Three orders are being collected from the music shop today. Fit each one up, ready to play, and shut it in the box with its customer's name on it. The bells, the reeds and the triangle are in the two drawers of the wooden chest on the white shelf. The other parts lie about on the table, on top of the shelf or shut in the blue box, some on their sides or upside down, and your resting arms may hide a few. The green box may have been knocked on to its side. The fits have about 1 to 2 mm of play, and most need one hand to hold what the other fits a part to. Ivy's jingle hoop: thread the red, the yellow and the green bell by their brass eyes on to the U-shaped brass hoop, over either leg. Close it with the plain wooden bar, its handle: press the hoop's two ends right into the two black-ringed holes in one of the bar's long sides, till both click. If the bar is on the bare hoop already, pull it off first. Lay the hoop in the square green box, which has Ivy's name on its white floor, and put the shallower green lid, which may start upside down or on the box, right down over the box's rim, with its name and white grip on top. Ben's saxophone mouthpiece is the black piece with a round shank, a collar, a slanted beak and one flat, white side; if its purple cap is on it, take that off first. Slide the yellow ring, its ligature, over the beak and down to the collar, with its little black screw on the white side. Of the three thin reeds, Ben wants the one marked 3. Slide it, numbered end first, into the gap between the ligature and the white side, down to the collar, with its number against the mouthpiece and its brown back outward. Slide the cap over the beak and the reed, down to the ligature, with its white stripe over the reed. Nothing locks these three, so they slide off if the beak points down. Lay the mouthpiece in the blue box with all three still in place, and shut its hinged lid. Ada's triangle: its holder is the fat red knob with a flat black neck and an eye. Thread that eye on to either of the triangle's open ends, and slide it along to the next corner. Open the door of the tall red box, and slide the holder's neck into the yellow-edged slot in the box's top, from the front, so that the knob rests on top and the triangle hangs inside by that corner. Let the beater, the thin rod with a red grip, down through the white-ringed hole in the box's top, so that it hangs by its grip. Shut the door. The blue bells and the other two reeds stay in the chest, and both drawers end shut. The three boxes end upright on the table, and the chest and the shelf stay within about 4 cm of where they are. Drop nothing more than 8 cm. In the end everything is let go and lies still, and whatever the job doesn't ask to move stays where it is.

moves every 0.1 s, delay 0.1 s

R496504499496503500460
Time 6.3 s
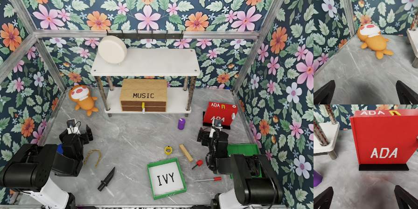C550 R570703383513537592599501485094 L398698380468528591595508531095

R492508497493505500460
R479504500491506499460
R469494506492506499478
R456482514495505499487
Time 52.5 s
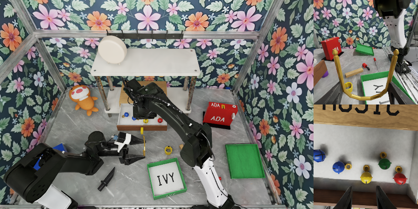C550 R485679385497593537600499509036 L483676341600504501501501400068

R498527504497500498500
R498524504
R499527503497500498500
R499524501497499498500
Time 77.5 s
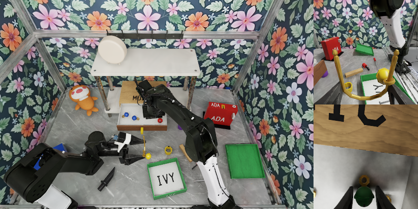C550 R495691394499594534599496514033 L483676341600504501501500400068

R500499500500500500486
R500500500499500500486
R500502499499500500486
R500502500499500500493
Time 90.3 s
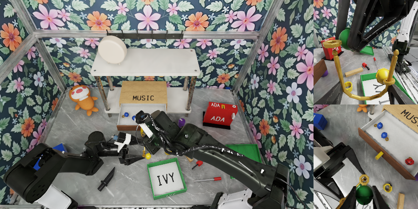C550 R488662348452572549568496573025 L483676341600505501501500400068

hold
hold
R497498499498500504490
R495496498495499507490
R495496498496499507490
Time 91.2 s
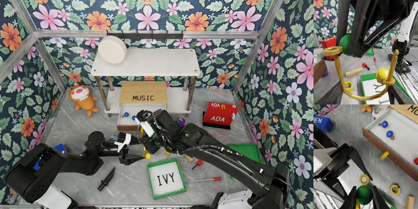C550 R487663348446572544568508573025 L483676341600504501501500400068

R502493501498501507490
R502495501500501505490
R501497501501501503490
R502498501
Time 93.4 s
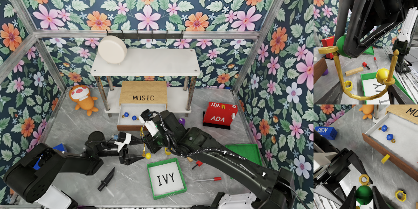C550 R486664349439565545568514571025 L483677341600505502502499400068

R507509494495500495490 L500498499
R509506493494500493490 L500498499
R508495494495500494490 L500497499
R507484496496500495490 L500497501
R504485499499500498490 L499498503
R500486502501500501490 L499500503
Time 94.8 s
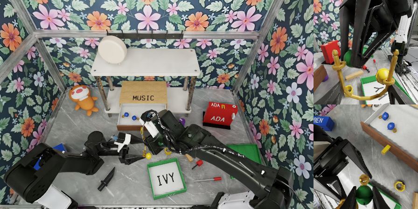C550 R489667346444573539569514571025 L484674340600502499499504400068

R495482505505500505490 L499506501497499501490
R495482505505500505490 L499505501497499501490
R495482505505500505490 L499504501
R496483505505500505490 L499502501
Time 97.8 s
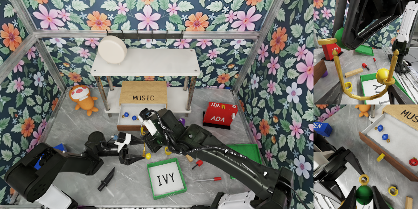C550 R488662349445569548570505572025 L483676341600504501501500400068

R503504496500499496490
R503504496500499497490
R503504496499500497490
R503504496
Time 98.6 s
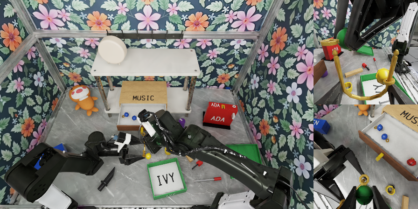C550 R488662349448570549569502572025 L483676341600504501501500400068

hold
hold
hold
hold
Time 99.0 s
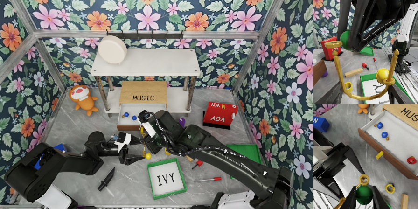C550 R489663348448571548569501572025 L483676341600504501501500400068

hold
R498499500499499501490
R497498499498498502490
R497499499498498502490
hold
R499501499
hold
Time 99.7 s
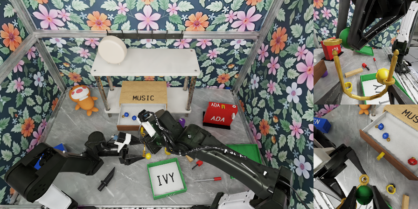C550 R488662348447570548569502573025 L483676341600504501501500400068

hold
hold
hold
hold
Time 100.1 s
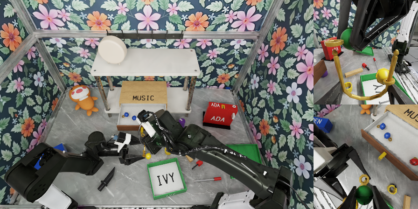C550 R488662347446571546568503574025 L483676341600504501501500400068

hold
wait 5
R502502502501501499490
R504503504
R503504504
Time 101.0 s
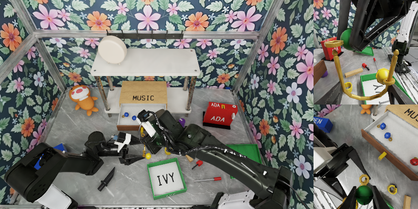C550 R488662348446571546568504574025 L483676341600504501501500400068

R502505503502502500490
R500506502
R499508501
R499510501
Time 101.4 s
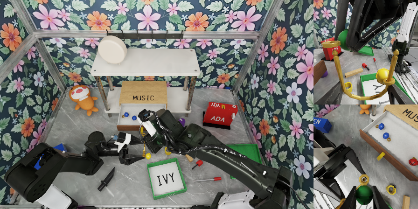C550 R488663348447570547568503573025 L483676341600504501501500400068

R499511501
R500509501
R501509500
R501511499
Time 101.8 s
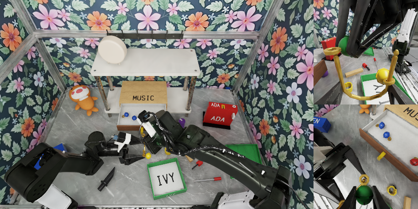C550 R488664349446570547568503573025 L483676341600504502502500400068

R502514498500500499490
R502510498
R501505499
R501503499
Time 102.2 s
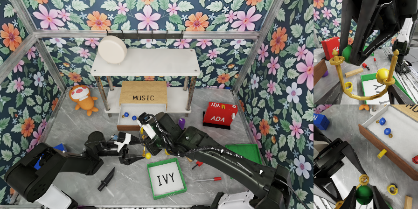C550 R488667348447571546568503573025 L483676341600504501501500400068

R501502499
R501502499
R501501499
hold
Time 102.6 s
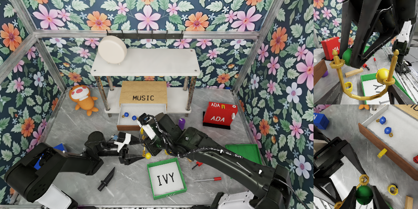C550 R488669348448572546568503573025 L483676341600504501501500400068

R501498500
R501498500
hold
hold
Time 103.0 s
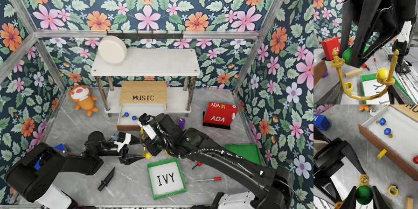C550 R488668348447571547568503573025 L483676341600504501501500400068

hold
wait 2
R501501500500501499514
R501501500500501499513
R502501500500501500510
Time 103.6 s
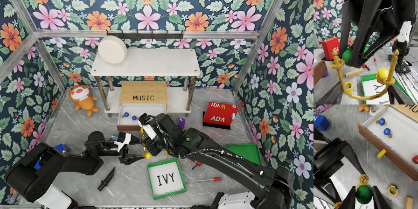C550 R489668349447570548569502573032 L483676341600504501501500400068

R500500499
R500501498
R499501498
R499502498
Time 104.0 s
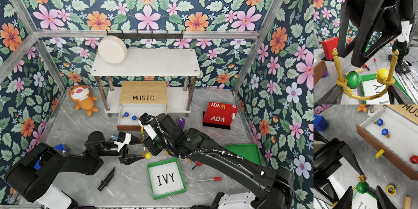C550 R489668349448570548569502572036 L483676341600504501501500400068

R499502499
R499502499
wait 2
R503499496498499499505
R507497492498499498505
R511492490
R512485489
R511482492500501500500
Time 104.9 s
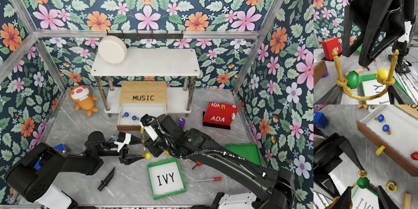C550 R491668347449572547569502572040 L483676341600504501501500400068

R508482496501502501500
R507486506500509501500 L500501503500498500490
R509492514499516501500 L500501506500496501490
R512498523496525499500 L496502507499487501490
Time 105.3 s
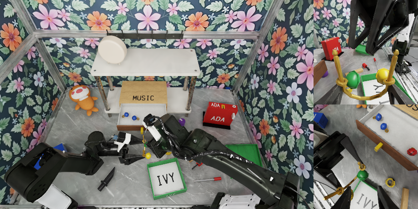C550 R494665346450572548571504570040 L483676341600504502502500400068

R514504530494532498500 L491503507498479502490
R515510536492539496500 L490503506498468501490
R519513539491544494500 L491503509497461500490
R522513541490546493500 L508503514497461499490
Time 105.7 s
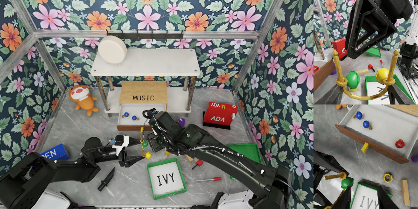C550 R496668352465577554588506547040 L483674339598502519519502402068

R524513540490547493500 L522503521496461498490
R526513537490547492500 L531506522496471500490
R527514533490546491500 L534504523497479500490
R526513532490544490500 L525498522499485499490
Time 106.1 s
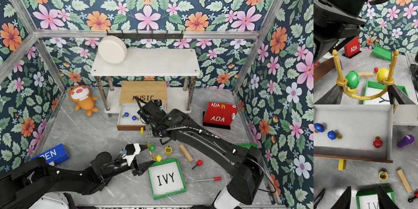C550 R499672365493584553600505505040 L493676336591504541541500409068

R525513531490542489500 L519498516499490499490
R520513532492535491500 L510500508499495499490
R515513532495528493500 L506501505499498500490
R515515522497516493500 L503502505
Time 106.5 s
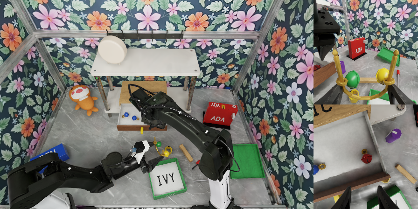C550 R500676377514589544594502467041 L499675339587504549549500413068

R514515515499507493500 L503501504
R514511505499503493500 L503501504
R512508503499501493500 L502502504
R511506502499501493500 L502502504
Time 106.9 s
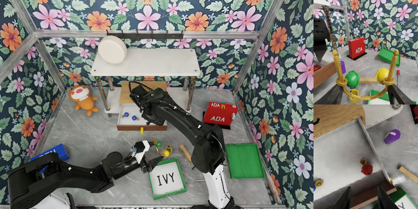C550 R501679381518589542591501459041 L499675340587504549549500413068

R511506502499501493500 L502502504
R511505502499501493500 L501502503
R511506502499501493500 L500501502
R510506501499501494500
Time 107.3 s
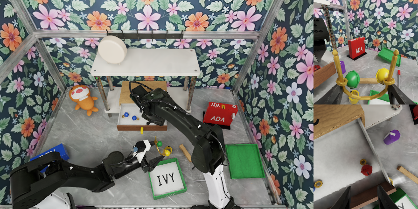C550 R501679382519589542591500458041 L500675340587504549549500413068

R507505500499500495500
R504502499499500497500
R502501499
hold
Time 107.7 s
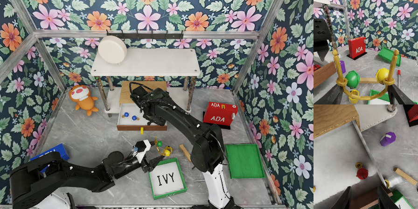C550 R503680382523588541590496457041 L500675340587505549549500413068

hold
R499498500
R499498501
R499498501
R499498501
R499498501
R499498501
R499498501
R499498501
R499498501
R499498501
R499498500
R498498500
R499498500
R496503504501501501493
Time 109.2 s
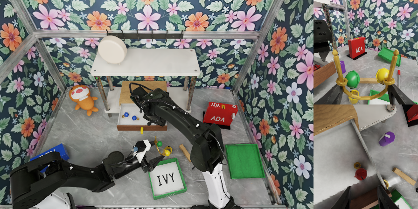C550 R504681382524588540590495457041 L500675340587505549549500413068

R494510507502502502493
R495515509501501501494
R497520509
R500521506
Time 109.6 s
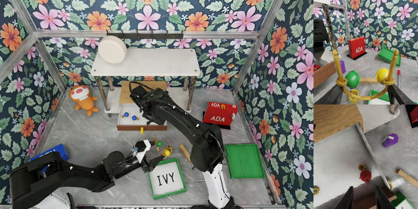C550 R502680384522588543590499457034 L500675340587505549549500413068

R502523504498501498500
R503523502497500498500
R503522501497500498500
R504521500497500497500
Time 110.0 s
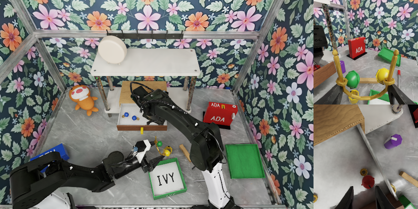C550 R502683386522587543590499456033 L500675340587505549549500413068

R504520499497500497500
R505521498496500497500
R505519498496500497500
R504516498496500497500
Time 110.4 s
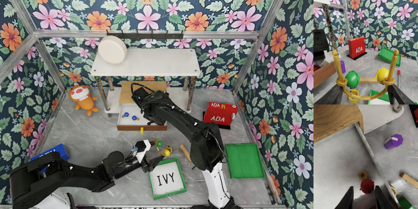C550 R503686386522588543590499456033 L500675340587505549549500413068

R502515497497500497500
R502515496497500497500
R502514496497500497500
R502514496497500497500
R501512496497500498500
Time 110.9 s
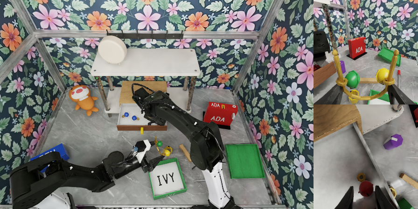C550 R504687387523588542590498456033 L500675340587505549549500413068

R501508497
R500503498
R500503498
R500503497
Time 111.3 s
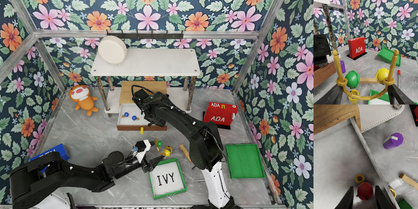C550 R504689386524588541590496456033 L500675340587505549549500413068

R501502498
R501502498
R501502498
R500502497
R501502498
R501502498
R501502498
R500502497
R500502498
R501502498
R501502498
R500502498
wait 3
R500500499500500500493
R500499499500500500493
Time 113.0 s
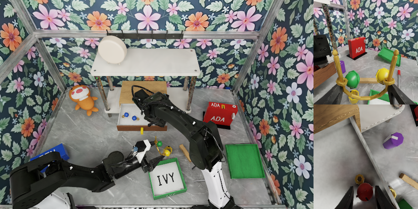C550 R504689386525588541590495456030 L500675340587505549549500413068

R499498500500500500486
R499497501500500501486
R498497502501500501486
R497497503501500501487
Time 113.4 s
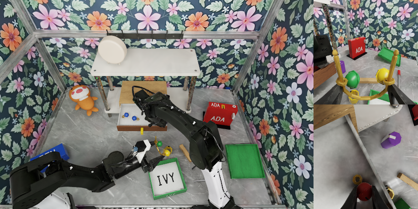C550 R505690386526588540589494456023 L500675340587505549549500413068

R497497503501500501493
R497497503501500501493
R497497503501500502493
R497497503
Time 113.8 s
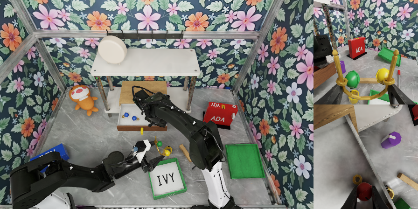C550 R505690386526588540589494456023 L500675340587505549549500413068

R501491497499500499490
R505485492496500497490
R507470491496500496490
R509457491496500496490
R500441493504498499490
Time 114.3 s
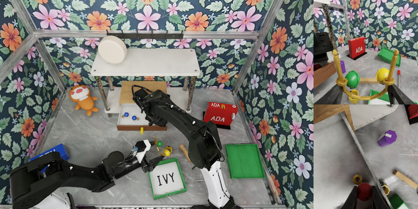C550 R506687384528590535589489456022 L500675340587505549549500413068

R492430495511495503490
R485433482517491504490
R481436472522488505490
R487437459524486505490
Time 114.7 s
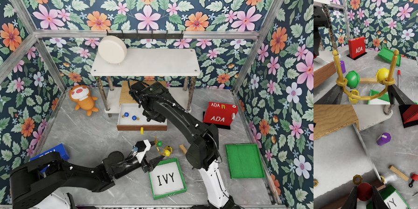C550 R503674379525589538592492461022 L500675340587505549549500413068

R491432457526486508490
R498435458527487510490
R502442458527488510490
R507453457526488510490
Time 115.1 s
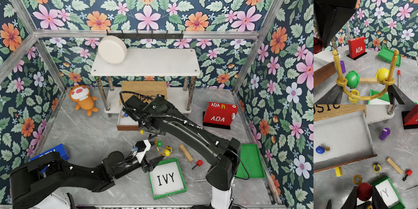C550 R500663360514584553597498477022 L500675340587505549549500413068

R509459456526487512490
R514466457525487514490
R516473456523487515490
R511483470519491515490
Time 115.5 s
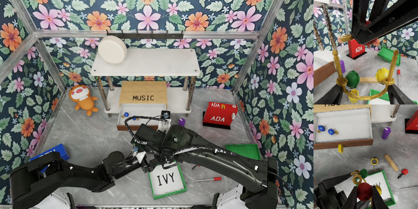C550 R505659340498576565600505497022 L500676340587505549549500413068

R506492482516494514490
R501497497512499511490
R499498504509501508490
R495489506508502508490
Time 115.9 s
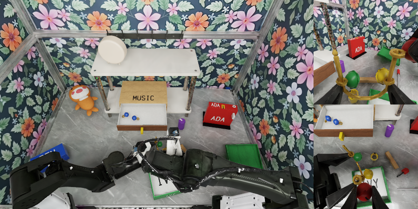C550 R510664331489571570599508508022 L500676340587505548548500412068

R495483506508502508490
R495479506508502509490
R496479506508501508490
R496480507507501508490
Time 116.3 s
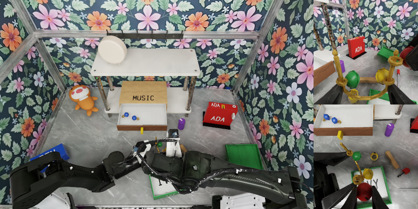C550 R510666331490570570599508507022 L500676340587505548548500412068

R496480506507501508490
R496481506507501507490
R497485505506501506490
R497489504504501504490
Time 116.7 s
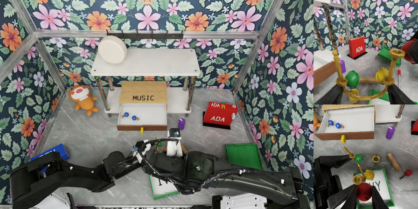C550 R509663332487567573599512507022 L500676340587505549549500413068

R498493503
R499496501
R499497500
R499498500
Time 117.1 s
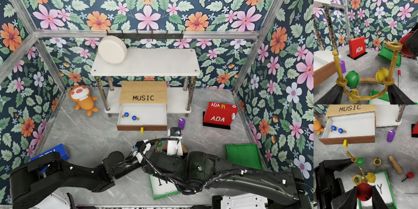C550 R509661333486565575599514506022 L500675340587505549549500413068

hold
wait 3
R502502499497503502490
R503503498495506504490
R504504497493508506490
